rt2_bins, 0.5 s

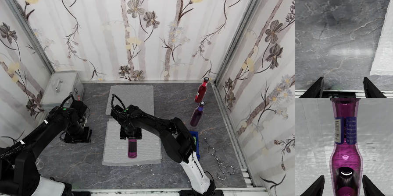R 285 26 51, 5 2 -100, 1 -100 -2, 62. L 241 263 105, -1 0 -100, 2 -100 0, 65. Camera -120 -48 891, 63 -1 -78, -1 -100 1

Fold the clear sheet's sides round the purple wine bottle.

0 113 121 161 128 127 127 51 128 119 125 128 128 129 79
